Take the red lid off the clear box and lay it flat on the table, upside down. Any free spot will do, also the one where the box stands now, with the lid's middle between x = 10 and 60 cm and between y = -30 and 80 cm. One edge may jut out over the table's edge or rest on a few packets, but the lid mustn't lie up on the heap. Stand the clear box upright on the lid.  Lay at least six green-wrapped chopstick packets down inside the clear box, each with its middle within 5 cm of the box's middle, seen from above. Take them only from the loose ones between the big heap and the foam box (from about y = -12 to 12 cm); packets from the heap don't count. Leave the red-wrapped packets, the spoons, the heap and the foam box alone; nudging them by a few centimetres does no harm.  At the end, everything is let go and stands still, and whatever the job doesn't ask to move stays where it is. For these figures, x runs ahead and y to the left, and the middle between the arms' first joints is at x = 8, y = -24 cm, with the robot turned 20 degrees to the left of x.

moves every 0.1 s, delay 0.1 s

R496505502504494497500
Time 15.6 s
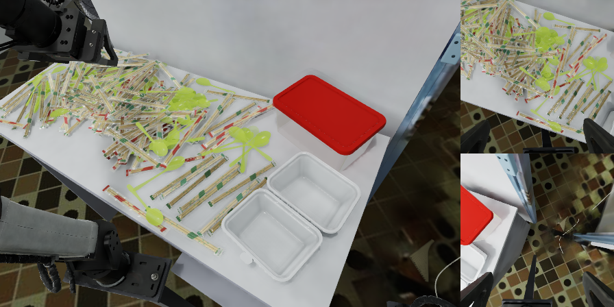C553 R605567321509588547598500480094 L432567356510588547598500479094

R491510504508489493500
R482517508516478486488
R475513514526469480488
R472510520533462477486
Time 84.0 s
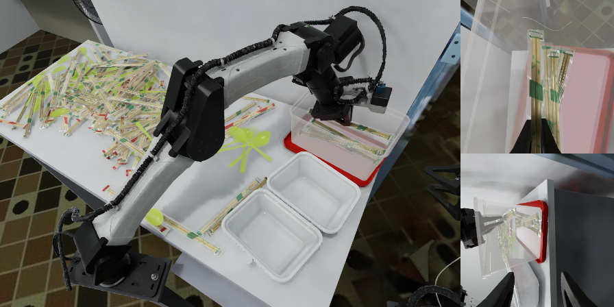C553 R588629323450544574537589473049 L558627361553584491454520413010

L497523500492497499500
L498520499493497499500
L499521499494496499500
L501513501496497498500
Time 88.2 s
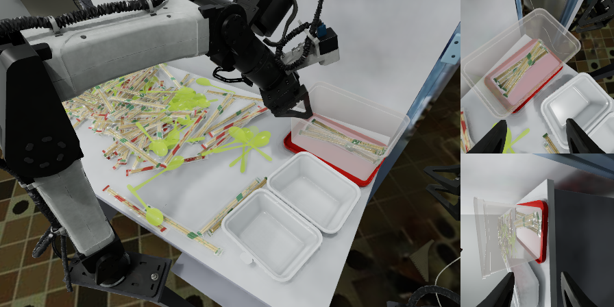C553 R588629323450544574537589473049 L527596348564577504513494401060

L497487504505498498500
L499494503
hold
L500504500
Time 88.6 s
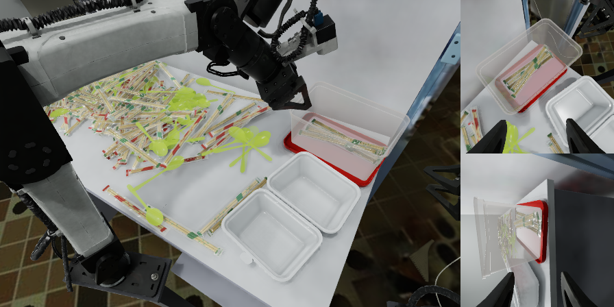C553 R588629323450544574537589473049 L527591349565575510515499401060

L500503500
L500503499
L501502499
L501502499
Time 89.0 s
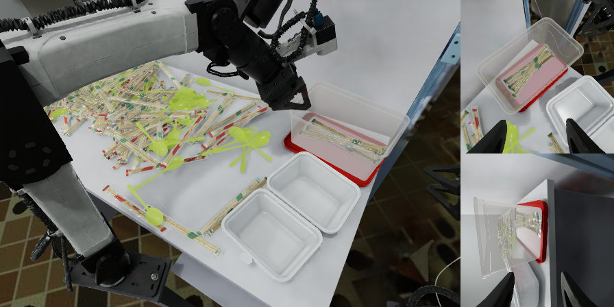C553 R588629323450544574537589473049 L526591349565575510516499401060

L501502499
hold
hold
hold
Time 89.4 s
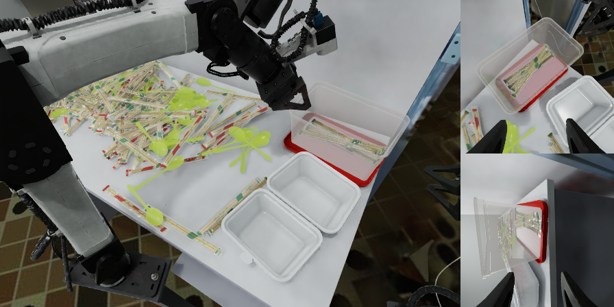C553 R588629323450544574537589473049 L526591349565575510516499401060

hold
hold
hold
hold
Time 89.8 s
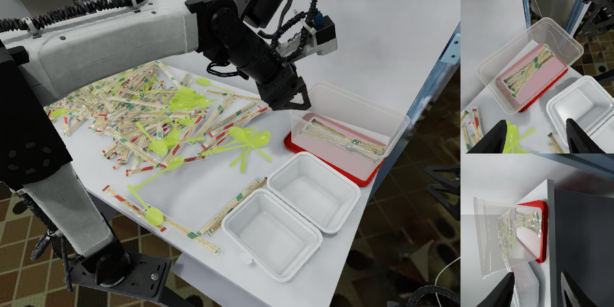C553 R588629323450544574537589473049 L526591349565575510516499401060

hold
hold
hold
hold
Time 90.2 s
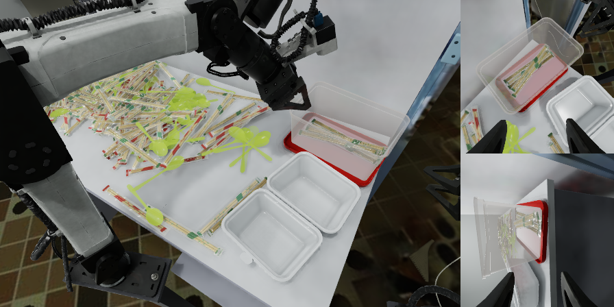C553 R588629323450544574537589473049 L526591349565575510516499401060

done
